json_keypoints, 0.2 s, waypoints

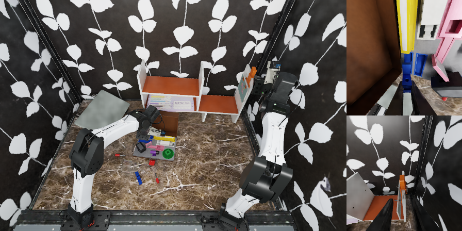R 492 -457 410, 98 -7 -16, -7 -100 -1, 39. L 415 85 78, 38 10 -92, -92 15 -37, 16. Camera -131 -64 882, 65 -1 -76, 0 -100 2
{"right": {"points": [373.9, -448.4, 429.3, 494.2, -427.3, 410.2, 489.9, -486.4, 409.8]}, "left": {"points": [369.1, 72.9, 188.6, 398.7, 87.8, 71.9, 431.6, 82.4, 85.0]}}

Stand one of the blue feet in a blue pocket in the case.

{"right": {"points": [373.9, -448.3, 429.4, 494.2, -427.0, 410.2, 489.9, -486.8, 409.8]}, "left": {"points": [374.7, 72.6, 179.3, 414.1, 85.1, 66.2, 432.2, 81.6, 74.0]}}
